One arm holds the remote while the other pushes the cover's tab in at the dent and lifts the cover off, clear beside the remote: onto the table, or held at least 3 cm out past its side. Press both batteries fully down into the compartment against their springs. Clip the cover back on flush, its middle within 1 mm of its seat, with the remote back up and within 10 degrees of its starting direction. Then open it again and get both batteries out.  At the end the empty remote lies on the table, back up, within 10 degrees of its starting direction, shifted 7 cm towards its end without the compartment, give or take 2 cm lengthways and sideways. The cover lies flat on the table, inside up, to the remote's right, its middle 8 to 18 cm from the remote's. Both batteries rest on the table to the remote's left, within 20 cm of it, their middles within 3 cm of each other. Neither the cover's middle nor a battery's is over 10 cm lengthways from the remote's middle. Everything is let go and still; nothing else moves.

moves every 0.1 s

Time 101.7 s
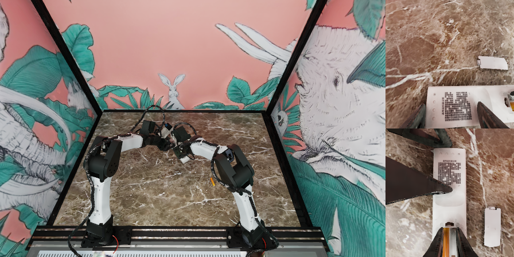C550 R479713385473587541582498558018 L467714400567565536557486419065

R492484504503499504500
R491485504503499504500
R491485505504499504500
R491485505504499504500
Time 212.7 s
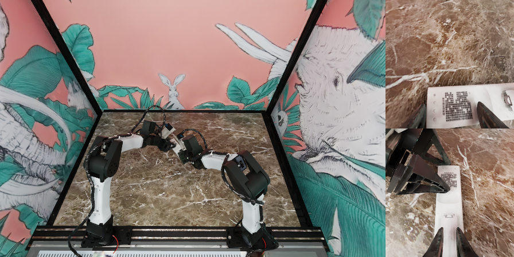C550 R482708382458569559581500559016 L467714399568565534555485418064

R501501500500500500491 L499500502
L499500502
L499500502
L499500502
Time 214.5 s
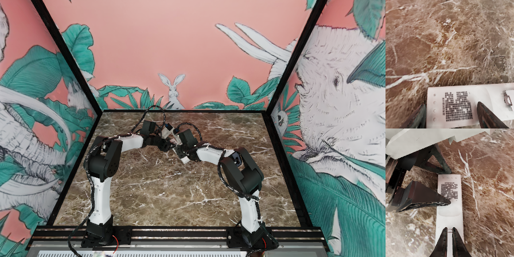C550 R479706386460574554581500559008 L467714399568565534555485418064

R508532487491499493500 L499499502
R508532488491499493500 L499500502
R508530489492499494500 L499499502
R508527490492500494500 L499500502
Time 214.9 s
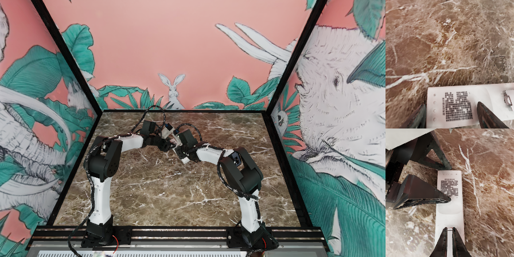C550 R479708386461575553581500559008 L467714399568565534555485418064

R507526490493499495500 L499500502
R507526490493499495500 L499500502
R506525491493499495500 L499499502
R506525490493499495500 L499500502
R506525490493499495500 L499500502
R506525491493499495500 L499500502
R506525491493499495500 L499499502
R506525491493499495500 L499500502
R506525491493499495500 L499500502
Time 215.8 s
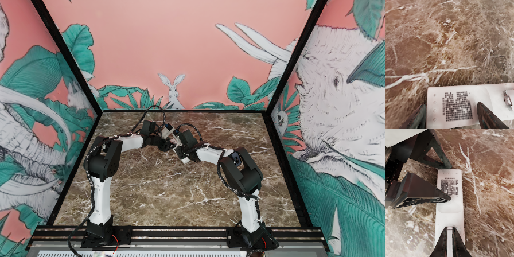C550 R479708385462576552581500559008 L467714399568565534555485418064

R506525491494499495500 L499499502
R505521492494499496500 L499499502
R504513494496500497500 L499500502
R503509494497500498500 L499500502
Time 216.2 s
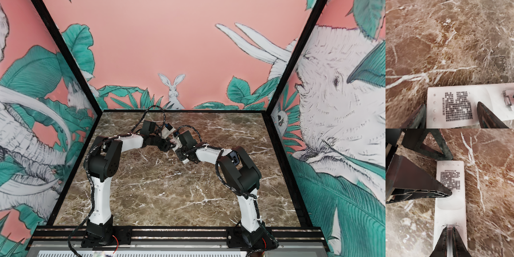C550 R480712384463578550580500560008 L467714399568565534555485418064

R503509494497500498500 L499499502
R504509495497500498500 L499500502
R504509495497500498500 L499500502
R504509495497500498500 L499500502
R503509495497500498500 L499500502
R503509495497500498500 L499500502
R503509495497500498500 L499500502
R504509495497500498500 L499500502
R504509495497500498500 L499500502
R503507496498500498500 L499499502
R502505496 L499500502
R504508495497500498500 L499500502
R506511494496500497500 L500500502
R506511494496500497500 L499500502
R504510493496499497500 L499500502
R504510493496499497500 L499499502
R504510494497499497500 L499500502
R504510494497500497500 L499500502
R504509494497500498500 L499500502
R504510494497500498500 L499500502
R505510495497500498500 L499500502
R504510494497500498500 L499500502
R504510494497500498500 L499500502
R504510494497500498500 L499499502
R504509494497500498500 L499500502
R504509494497500498500 L499499502
R504509494497500498500 L499500502
R504509494497500498500 L499499502
R504509494497500498500 L499499502
R504509495497500498500 L499500502
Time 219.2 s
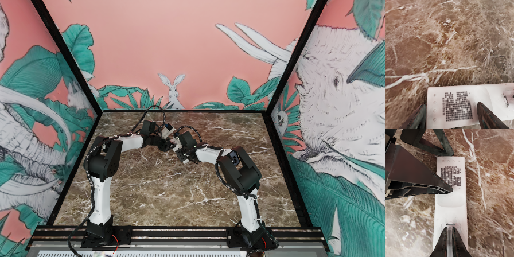C550 R480713383464579549580500560008 L467714399568565534555485418064

R503507496 L499499502
R502506497 L499500502
R502506497 L499500502
R498494503502500501500 L499499502
R494482508505500504500 L499500502
R494483508505500504500 L499500502
R494483508505500504500 L499500502
R494483508505500504500 L499500502
R494483508505500504500 L499500502
R494483508505500504500 L499500502
R494483508505500504500 L499500502
R495484507505500504500 L499499502
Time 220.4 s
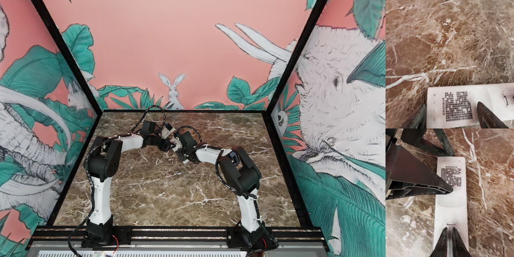C550 R480713384463579549580500560008 L467714399568565534555485418064

R495485507505500503500 L499500502
R496486506504500503500 L499499502
R497487505503500502500 L499500502
R497488505503500502500 L499500502
R497488505503500502500 L499500502
R498488505503500502500 L499499502
R498487505503500502500 L499499502
R498487505503500502500 L499500502
R498488505503500502500 L499500502
R498488505503500502500 L499500502
R498488505503500502500 L499499502
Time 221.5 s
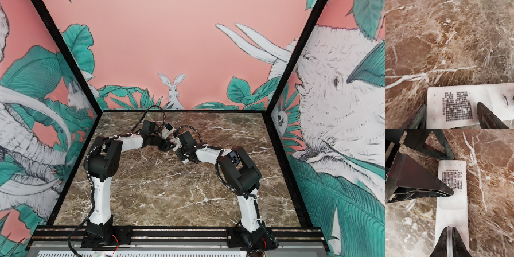C550 R479712384462578550580501560008 L467714399568565534555485418064

R498488505503500502500 L499500502
R498488505503500502500 L499500502
R498488505503500501500 L499500502
R498488505503500501500 L499499502
R498491504 L499500502
R499494502 L499500502
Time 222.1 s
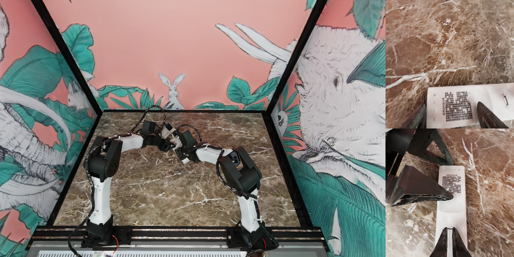C550 R479710385461577551580500561008 L467714399568565534555485418064

R500496502 L499500502
R500496502 L499500502
R500496502 L499500502
R500496502 L499500502
R500496502 L499499502
R500496502 L499500502
R500496501 L499500502
R500497501 L499500502
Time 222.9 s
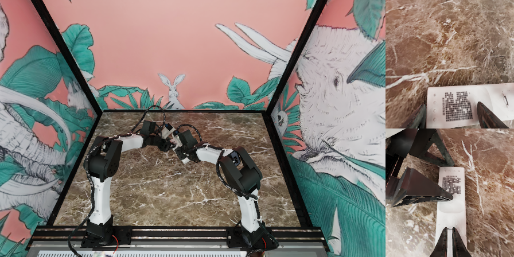C550 R479709385461576551579500561008 L467714399568565534555485418064

L499500502
L499500502
L499500502
L499500502
R499487502503499501540 L499500502
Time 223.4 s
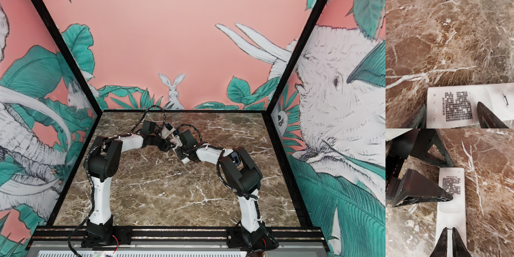C550 R479709385461576551579500561017 L467714399568565534555485418064

R498473503505497503540 L499499502
R497462505507495504540 L499500502
R496456505508493504539 L499500502
R497480501504487500530 L499500502
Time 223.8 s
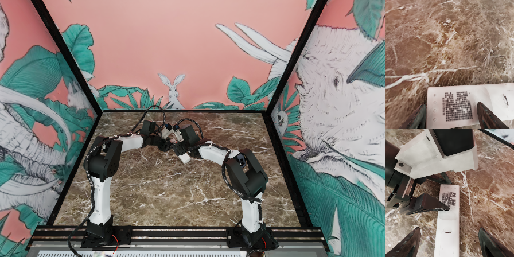C550 R478696388455569557577498564080 L467714399568565534555485418064

R500508495499481494511 L499500502
R502532489495476490500 L499500502
R502543486493473488500 L499499502
R500542485494471488500 L499500502
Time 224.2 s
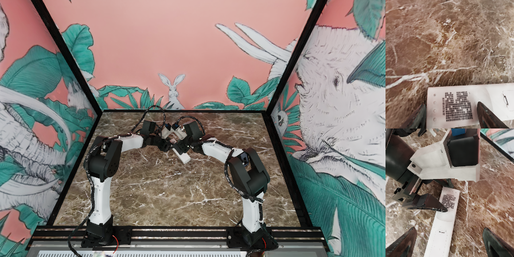C550 R479696389449570550563491577085 L467714399568565534555485418064

R500537484495470489500 L499500502
R500529483496470490500 L499499502
R499523483496470492500 L499499502
R500523483496470492500 L499500502
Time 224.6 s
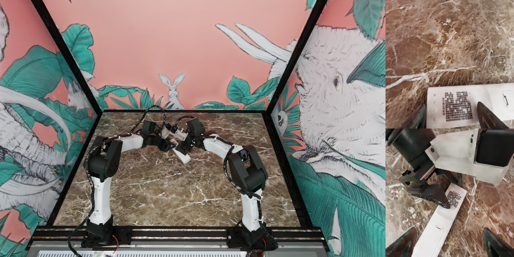C550 R479697388443573538540484590085 L467714399568565534555485418064

R501526481495470491500 L499500502
R502529479494470491500 L499500502
R502530478493470490500 L499499502
R503530476493469490500 L499500502
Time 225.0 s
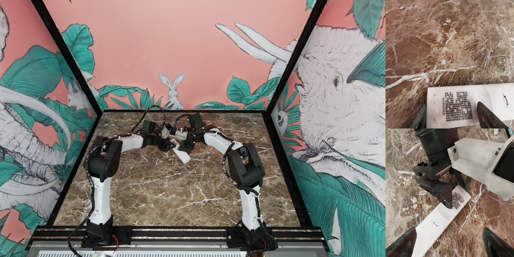C550 R479697388440575527514478596085 L467714399568565534555485418064

R504529475492469491500 L499500502
R505530474492470491500 L499500502
R506530473491470491500 L499500502
R506529472491470490500 L499500502
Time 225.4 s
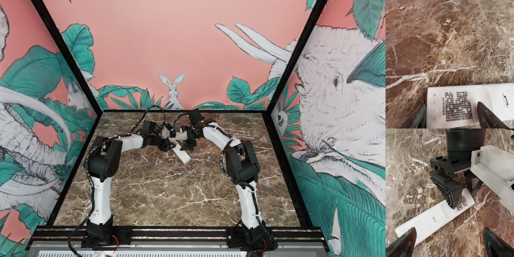C550 R479697387440579514487473595085 L467714399568565534555485418064

R507529472490470490500 L499500502
R508529471490471490500 L499500502
R509529469489471490500 L499499502
R510531468488473490500 L499500502
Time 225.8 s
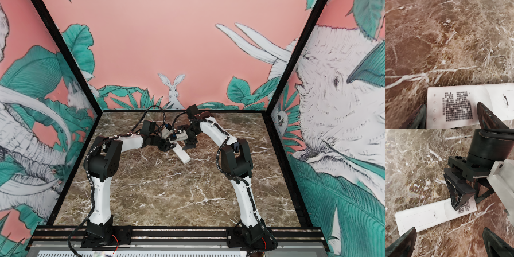C550 R479697387444583503460470587085 L467714399568565534555485418064

R510531469487474491500 L499500502
R510534469485481492500 L499500502
R510536469483487493500 L499500502
R509536470482492493500 L499500502
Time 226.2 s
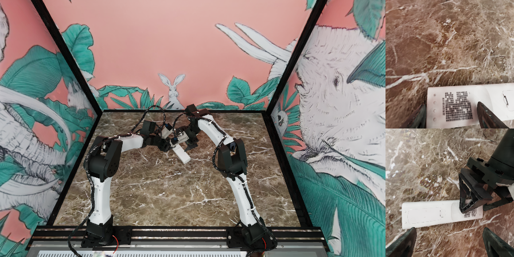C550 R480700384449586493444473578085 L467714399568565534555485418064

R508533474483495494500 L499499502
R507531476484497495500 L499500502
R507531474484498495500 L499500502
R507529476484499495500 L499500502
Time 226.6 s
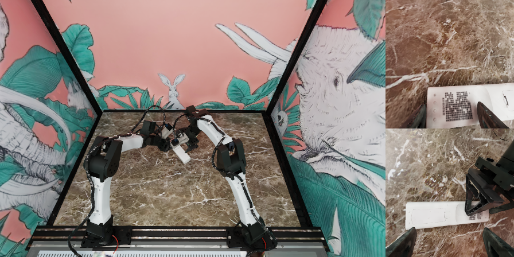C550 R481701383450586490441475577085 L467714399568565534555485418064

R507529476484499495500 L499500502
R506528476484500495500 L499500502
R506528477485500496500 L499500502
R506528477485500496500 L499500502
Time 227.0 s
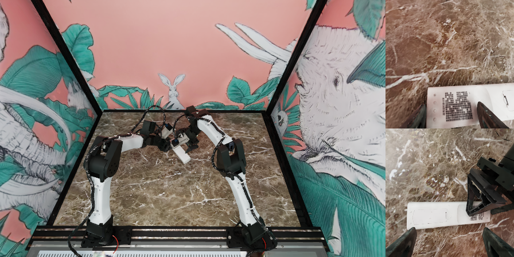C550 R481702383451587489441476577085 L467714399568565534555485418064

R506528477485499496500 L499499502
R505525479486500496500 L499500502
R505524480486500496500 L499500502
R505524480486500496500 L499500502
R505524480486500496500 L499499502
R505524480486500496500 L499500502
R505524480486500496500 L499500502
R505524480486500496500 L499500502
R505524480486500496500 L499500502
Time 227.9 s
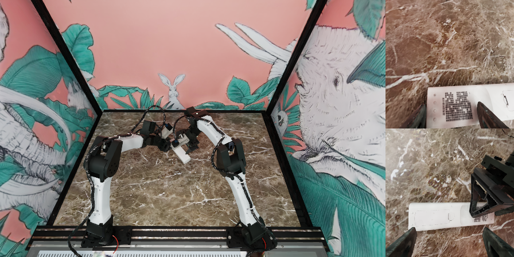C550 R481704382452587487441478578085 L467714399568565534555485418064

R504521481488500497500 L499500502
R503514484490500498500 L499500502
R502506489494500499500 L499499502
R501502492495500500500 L499500502
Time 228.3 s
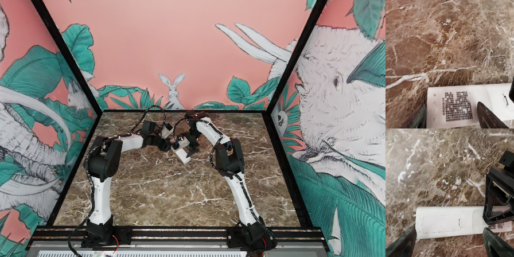C550 R482708380453587482440484579085 L467714399568565534555485418064

R501503493496500500500 L499500502
R501503493496500500500 L499499502
R501503494497500500500 L499499502
R501503494497500499500 L499500502
R501503494497500499500 L499500502
R501503494497500499500 L499499502
R501503494497500499500 L499499502
R501503494497500499500 L499500502
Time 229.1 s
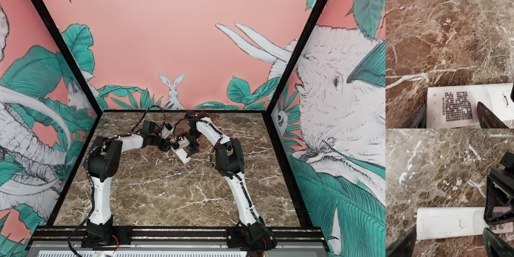C550 R482708379453586481440485579085 L467714399568565534555485418064

R501503495497500499500 L499500502
R501503496 L499499502
R501502497 L499500502
R500501498 L499500502
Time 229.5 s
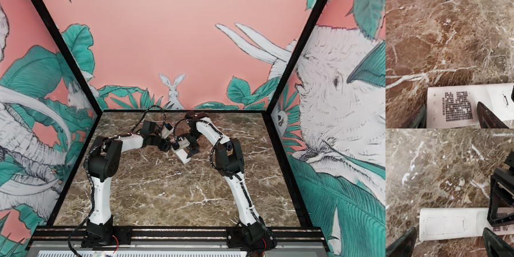C550 R483708378454586480440487579085 L467714399568565534555485418064

L499499502
L499499502
L499500502
R501505498 L499500502
R501508496499501500500 L499500502
R501512496498501500500 L499500502
R500508499 L499499502
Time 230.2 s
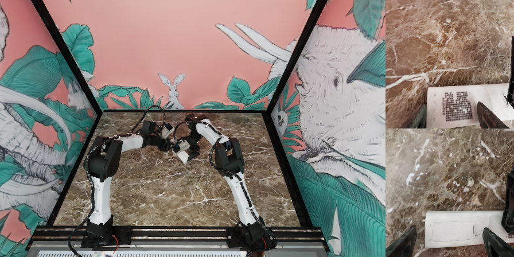C550 R483712376455586476440491580085 L467714399568565534555485418064

R498503503501501501500 L499499502
R499505502 L499500502
R499506502500500500500 L499499502
R499506501 L499500502
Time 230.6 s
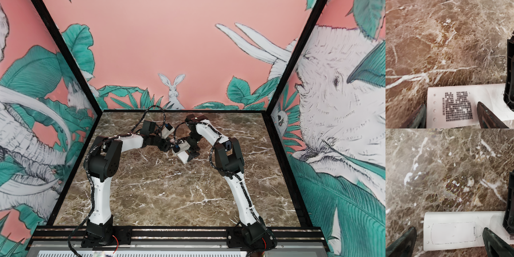C550 R483713376455586476441491580085 L467714399568565534555485418064

R499506501 L499500502
R499505501500500500500 L499500502
R499502502 L499500502
R499502502 L499499502
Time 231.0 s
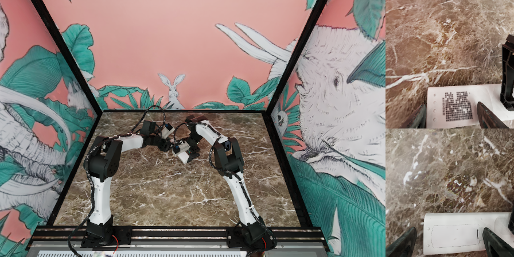C550 R483715376456586475440493580085 L467714399568565534555485418064

R499502502 L499500502
R499501502 L499500502
R499500502 L499500502
R499500502 L499499502
R499500502 L499499502
R499500502 L499500502
R499500502 L499500502
R499500502 L499499502
R499500502 L499500502
R499500502 L499500502
R499500502 L499499502
R499499502501500501495 L499500502
R499498502501500501495 L499500502
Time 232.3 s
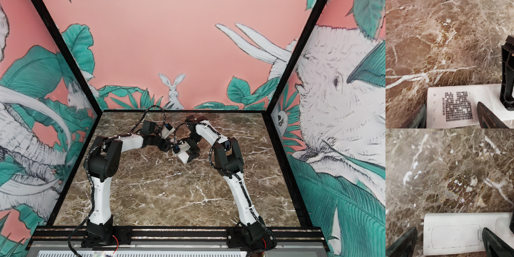C550 R483715376456586475440493580083 L467714399568565534555485418064

R499498502501500501495 L499500502
R499498501501499501495 L499500502
R499498501501500501495 L499500502
R499498501501500500495 L499500502
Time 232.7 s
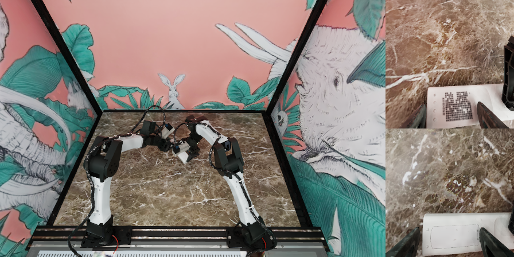C550 R483715376455586475441492580076 L467714399568565534555485418064

R499499501500499500495 L499500502
R500499500500500500495 L499500502
R501498500500500500495 L499500502
R500498500500500500495 L499500502
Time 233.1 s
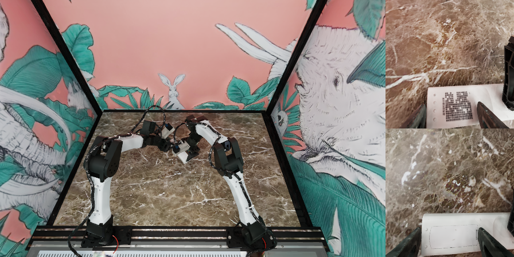C550 R483715376455586475441492580073 L467714399568565534555485418064

R500498500500500500495 L499500502
R500498500500500500508 L500500502
L500500502
L499500502
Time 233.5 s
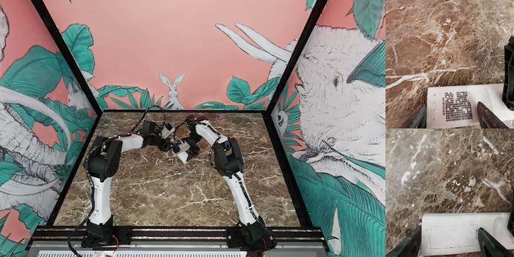C550 R483715376455586475441492580073 L467714399568565534555485418064

L499500502
R500497501503500502500 L499500502
R499496501505500504500 L499500502
R499496501507500506500 L499500502
R499495501509499506500 L499500502
R500495501510499506500
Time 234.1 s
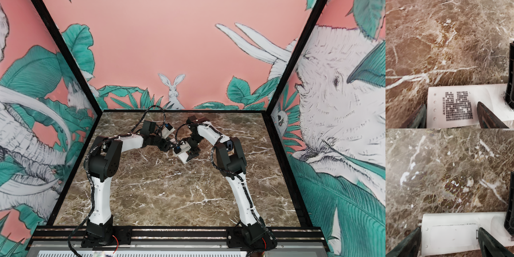C550 R483714376451585479442486580073 L467714399568565534556485418064

R501495501510499506500
R501496501508499504500
R500497501506499502500
R500497501504499501500
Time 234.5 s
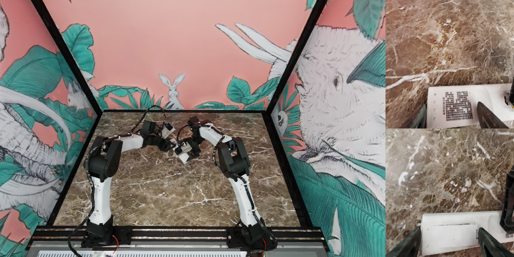C550 R483714376448584483443480579073 L467714399568565534556485418064

R501498501504499500500
R501498500503499500500
R501498500503499500500
R501498500503499500500
R501498500503499500500
R501498500503499500500
R501498500503499500500
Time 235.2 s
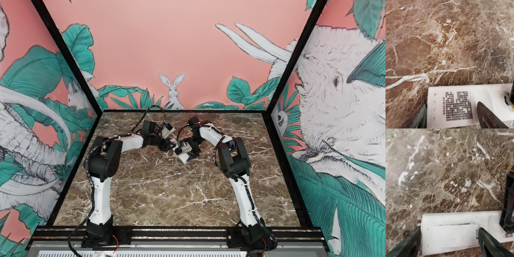C550 R483714376447583484443479579073 L467714399568565534556485418064

R501498501
R500498501
R500498501
R501498501
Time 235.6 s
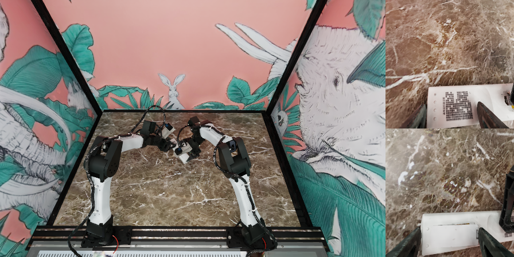C550 R483714376447583485443478579073 L467714399568565534556485418064

R499498502501499500514
R497498504501500501513
R497498504501500501508
R497498505
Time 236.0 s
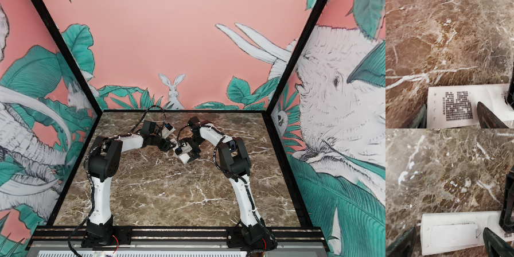C550 R483714376447583485443478579086 L467714399568565534556485418064

R497498504
R497498504
R497498504
R497498504
R497498504
R497498504
R498499503
hold
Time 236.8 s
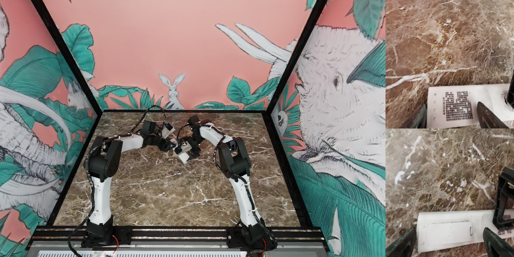C550 R483712377446583486443476579086 L467714399568565534556485418064

R499503499
R499503500
R499503500
R500503500
R500503499
R500504499
R500504499
R500504499
R501500498500500500500
R502496497501500501500
R502483498503500502500
R501470500505500503500
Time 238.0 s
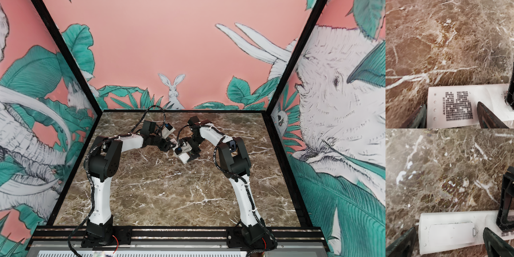C550 R483713377447583485443477579086 L467714399568565534556485418064

R499454504508500504500
R498444506510500505500
R499447505509501505500
R500455502506503504500
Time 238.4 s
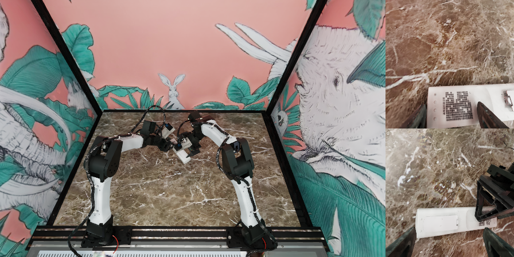C550 R482702378444582491444470577086 L467714399568565534556485418064

R502471497501508503500
R502482496497514504500
R502486496496520505500
R500487500497524506500
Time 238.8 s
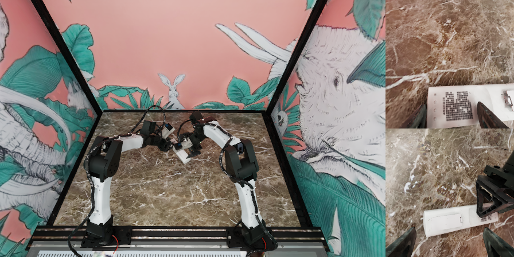C550 R484701375443582493453474584086 L467714399568565534556485418064

R497484505498526508500
R495481509500527508500
R494482511500528508500
R494483511501528508500
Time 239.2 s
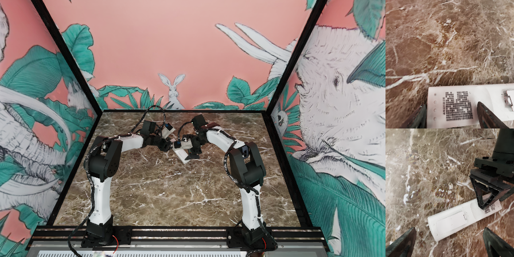C550 R484700374439579503476478595086 L467714399568565535556485418064

R495484511501528507500
R496484512501529507500
R496482514502529507500
R497482515502530507500
